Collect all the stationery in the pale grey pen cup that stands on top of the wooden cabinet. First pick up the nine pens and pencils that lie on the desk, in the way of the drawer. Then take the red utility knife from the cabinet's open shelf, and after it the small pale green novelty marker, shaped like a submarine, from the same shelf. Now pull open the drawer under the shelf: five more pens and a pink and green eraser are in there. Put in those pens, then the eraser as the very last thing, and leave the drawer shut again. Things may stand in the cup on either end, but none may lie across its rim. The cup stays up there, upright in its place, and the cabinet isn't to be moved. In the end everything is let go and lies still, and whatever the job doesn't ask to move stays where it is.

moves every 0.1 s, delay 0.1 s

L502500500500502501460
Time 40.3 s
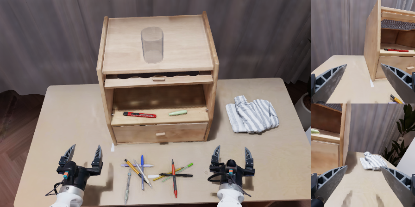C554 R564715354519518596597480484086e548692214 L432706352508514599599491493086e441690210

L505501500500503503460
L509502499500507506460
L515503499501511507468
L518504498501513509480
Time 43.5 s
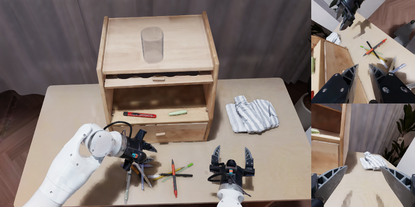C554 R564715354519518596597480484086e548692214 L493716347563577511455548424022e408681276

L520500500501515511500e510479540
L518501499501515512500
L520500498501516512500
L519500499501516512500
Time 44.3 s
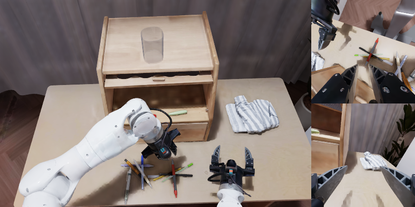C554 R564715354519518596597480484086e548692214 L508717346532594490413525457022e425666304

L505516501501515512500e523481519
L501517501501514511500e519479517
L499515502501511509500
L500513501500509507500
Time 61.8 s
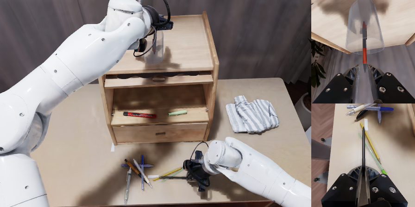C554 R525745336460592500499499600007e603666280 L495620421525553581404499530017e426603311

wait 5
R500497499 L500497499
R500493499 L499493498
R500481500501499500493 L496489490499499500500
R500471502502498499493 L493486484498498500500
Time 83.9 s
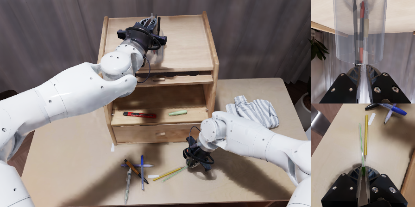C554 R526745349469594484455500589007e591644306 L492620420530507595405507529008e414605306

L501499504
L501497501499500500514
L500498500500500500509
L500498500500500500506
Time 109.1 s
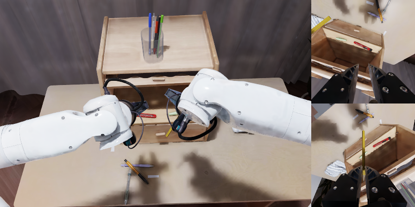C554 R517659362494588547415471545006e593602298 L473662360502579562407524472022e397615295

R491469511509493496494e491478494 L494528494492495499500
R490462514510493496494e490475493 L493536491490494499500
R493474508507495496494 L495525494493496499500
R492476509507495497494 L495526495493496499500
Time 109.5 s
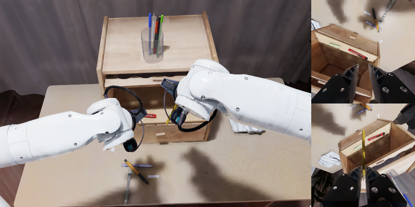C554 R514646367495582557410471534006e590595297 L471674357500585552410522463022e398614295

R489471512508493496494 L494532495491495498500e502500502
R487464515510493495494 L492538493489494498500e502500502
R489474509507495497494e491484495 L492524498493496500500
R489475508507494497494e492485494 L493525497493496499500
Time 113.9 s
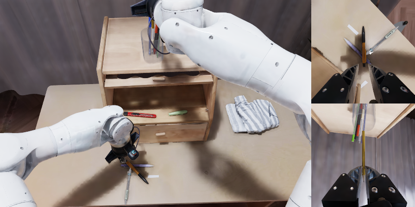C554 R493595409477534591403500475006e571586302 L464732350504600496430500428022e407635306

R501531499499499500494 L503516499499500499500
R503538500 L503517500
R503532500 L502514500
R502532500 L501510501
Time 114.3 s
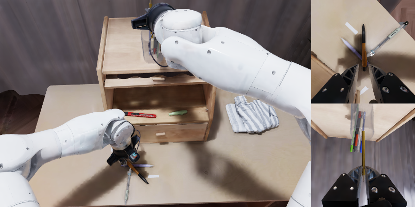C554 R492607409475535590403499474006e574589304 L465739350505600495430500428022e409638307

R502532501 L501508501
R503533501 L502507501
R504526502498501500494e505514507 L502506500
R504521503497501500494e504513506 L501504501
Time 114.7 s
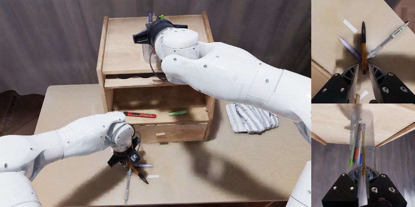C554 R492616409475535590403499474006e575593305 L465741350505600495430500428022e410639307

R503518503497500501494 L501503501
R503512503 L501502501
R505507506496500502494 L501501501501500500478
R505505507494500502494 L501501501500500500478
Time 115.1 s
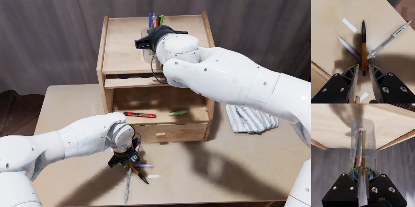C554 R493622410475538589404497474006e576596307 L465742350505600495430500428016e410640307

R506501509495501503494 L502500500500500500490
R504502507495500503494 L501500500500500500491
R504503507494500502494 L501500500500500500491
R504502508494500502494 L501500500500500500491
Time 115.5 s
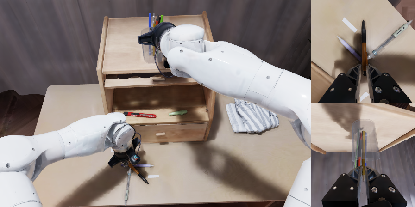C554 R494623412473544585404491474006e575597307 L465742350504600495430500428010e410640307

R502501505497500502494
R502501502499501501514
R501502501500501500509
R501501501500500500505
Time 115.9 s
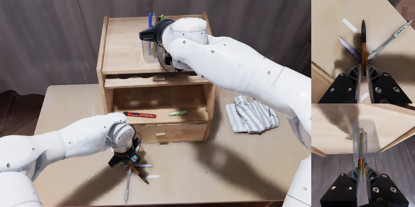C554 R495623414472547584404488475012e575597308 L465742350504600495430500428010e410640307

hold
R502502501
R502501501
hold
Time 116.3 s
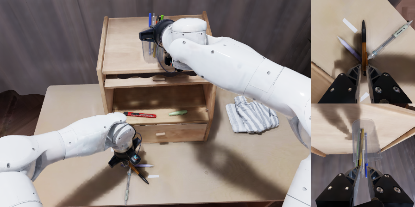C554 R495624414472547584404488475015e575597308 L465742350504600495430500428010e410639307

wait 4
R500497499 L500496500
R501493498 L500492500
R503488491499502501500 L500480501502501500491
R506485486498504502500 L500471502503501500491
R506488479496504503500 L500464502505503501491
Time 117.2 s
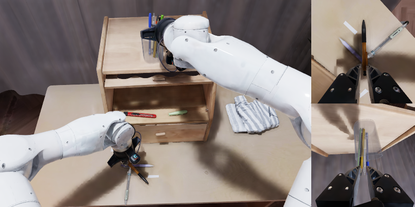C554 R497621411474549583403487478015e576596306 L465736350504600497430500428010e408636306

R507492475495505504500 L499462501507504501491
R506494476495506504500 L499465501507504501491
R505500475495506504500 L499465501507505502491
R505506473494507505500 L499463502509506502491
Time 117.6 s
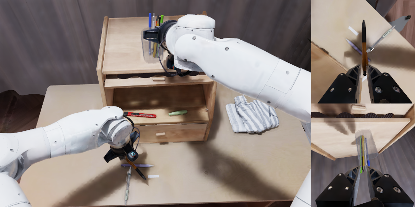C554 R500619403478554581403481487015e579594304 L464724350502600504427504432010e404630304

R505509471493507505500 L500461503510506502491e487487488
R503504480495504503500 L500474501506504501491e491492492
R502506481496504503500e506505499 L501473502506504501491
R503511476494507505500e507507500 L498467503509505502491
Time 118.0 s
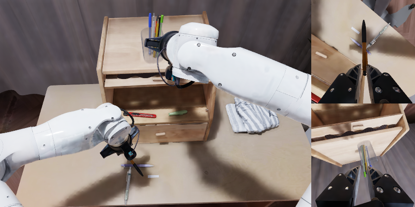C554 R503622393483560579404474499015e583594302 L464710350500599516422509438010e400624300

R501517472492507505500 L499461505510506502491
R500510481495505503500 L500473503506504501491
R500512482495504503507 L500473504507504501491
R502516478494506505507 L499468505509505502491
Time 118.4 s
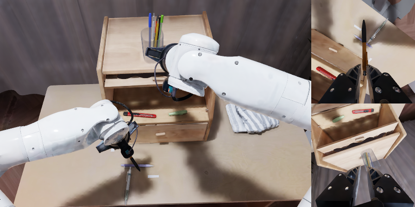C554 R504627385486565575406469509016e585595301 L463699352499597525418514444010e398620297

R502519476493507505500 L500461507510506502491
R501513483495505503500 L500473504507505502491
R500515485495505503500 L499473505507505502491
R501521483493507504500 L499468505508505502491e496482490
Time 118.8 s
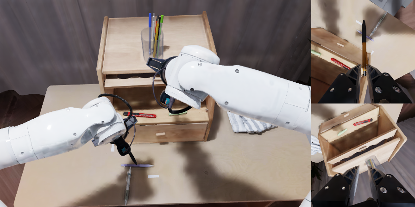C554 R505634377488571570410463522021e586596301 L463686354498593537414517453010e395615293

R501526481492507504500e501498498 L499461507510505502491e496479488
R500517487495504503500e500495497 L499473504507504502491
R501517489496505503500 L499474505507504502491
R501523486494507504500 L499468506508505502491
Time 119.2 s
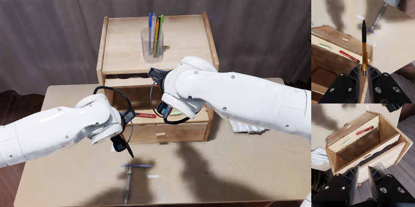C554 R505642372490576565414461532021e586596301 L463675356498589546411519459010e394610290

R501529483492507504500 L500461507510506502491
R501520488494505503500 L500473505507504501491
R501520488494505503500 L502474507507504502491e500486493
R502525486493507504500e501502501 L504468510509505503491e502484493
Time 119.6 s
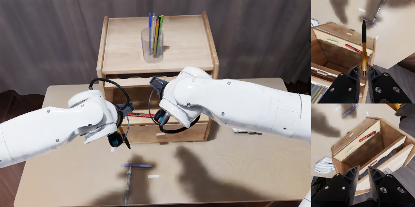C554 R506650367491580559420459544021e587598302 L463663358499584555408521467010e393607287

R501530483492507505500e501504501 L505463512510506502491
R501519489495504503500 L503476508506504501491
R499519491495505503500 L505476510507503501491
R497524490493507504500 L509471514509505502491
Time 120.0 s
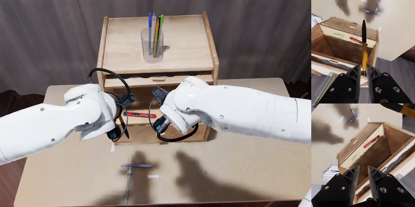C554 R506659362491585552427459554021e587600303 L464652362501577563406521475010e394603285

R495530487492507505500 L511466516510506502491
R496521491495505503500 L507476511507504501491e505488498
R494520492495504503500 L508476512507504501491e505488498
R490525493493506504500 L509472515508505503491
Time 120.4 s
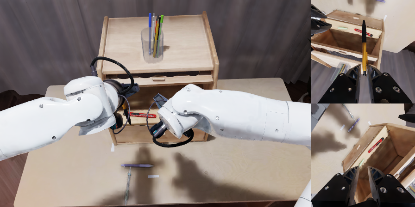C554 R505670359491589545436460565021e586605306 L468641368504569572403521485010e396599285

R489530492492507505500 L510468517509505503491
R492520495495505503500 L507476511507503501491
R492520495494505503500 L508476511507504501491
R489524495493507505500 L511471515509505502491
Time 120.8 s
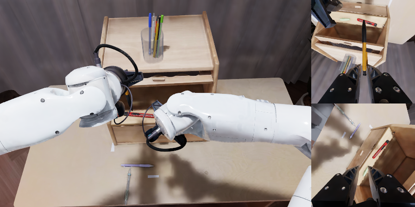C554 R502678357490592539443463573021e584610309 L471632373506562578402520492010e398596285

R488529493492507505500 L512466517510506502491
R492520495495504503500 L507477511506504501491
R492520495495505504500 L507476511506503501491
R489524495493507505500 L510471515509505502491
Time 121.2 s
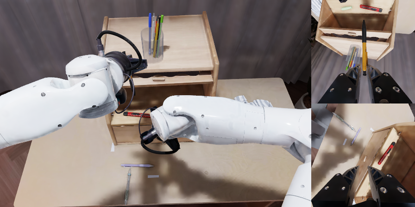C554 R499688355487594532452466581021e582617312 L475621379510554584402518501010e400594286

R488529493492508505500 L511466517510506502491
R491519495495505503500 L507477511506503502491
R491520494494505504500 L508478513507503502491e505502507
R488525495493507505500 L511474518509505502491e505503509
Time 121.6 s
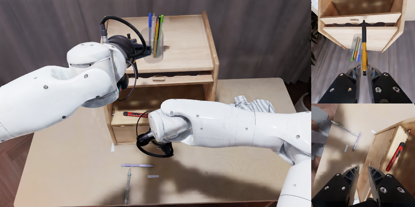C554 R495697353484596525463471588021e580625314 L479611385514544588401514509010e402592288

R488531493491508505500 L513474521509506502491
R491519495494505503500 L507483513506504501491
R492519496495505504500 L507488516506504501491
R489524496494507505500e495516501 L511485525508505502491
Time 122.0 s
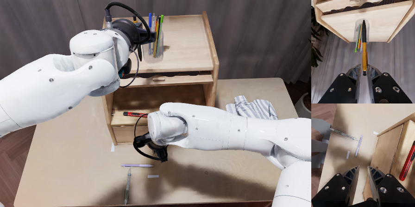C554 R491707352480596518474477594021e577634315 L483601393520533592402510518010e405593291

R488531492491508505500e493520501 L513485529508505503491
R493519495495504503500 L506491518505503502491
R493521496494505504500 L505494518505502501491
R490526497493508505500 L509492523506503501491
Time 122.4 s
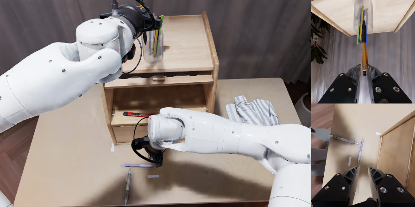C554 R488716350476596511482484597021e576640315 L487596401525526594403505524010e408593294

R491530495492508505500 L509494523506503502491
R493517495495504503500 L503495514504502501491e505507508
R496513498496504503500e497503500 L501498508e502507506
R494513499496504503500e496503501 L502497506501501500491
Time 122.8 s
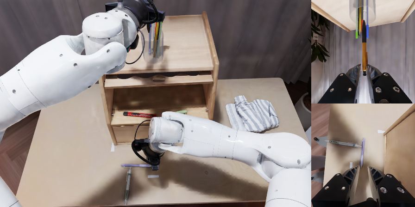C554 R485725349471596505492492599021e574648314 L490594408527520594404502528010e411594298

R498515500497504502500 L503497505502502501491
R496512498497503502500 L502498505
R497510498497502502500 L501499504501500500491
R497506499 L501500503
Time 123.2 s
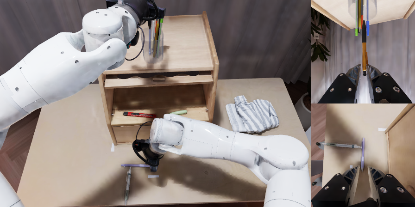C554 R485731349468595503498496600021e573650313 L491593410529518594404501529010e412595299

R497506499498502501500e497496502
R496506499498502502500e496495503
R499507500499501501500
R499506499498501500500
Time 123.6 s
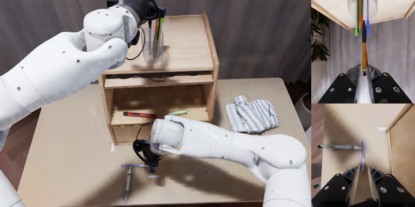C554 R484734349466594501501499600021e573650314 L491593411529518594404501529010e412595299

R498503499
R498500498
R499500498
R499500498
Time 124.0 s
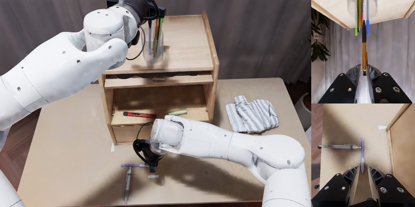C554 R484735349466594500501500600021e572651314 L491593411529518594404501529010e412596300

R499500498
R499500498
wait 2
R499505499 L500508500502500500491
R498510499 L500517500
R499516500 L499532499501501500491
R500518500 L499536499
R501515500 L499532500
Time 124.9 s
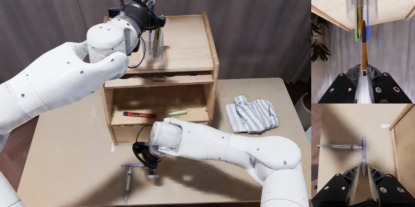C554 R483740348466594500501501600021e571653314 L491602411530514594405500530010e410599300

R501511501 L500530499
R500509502e498498502 L499529500
R500508501e498497502 L499531500
R501505502 L499523502498499501491e499513505
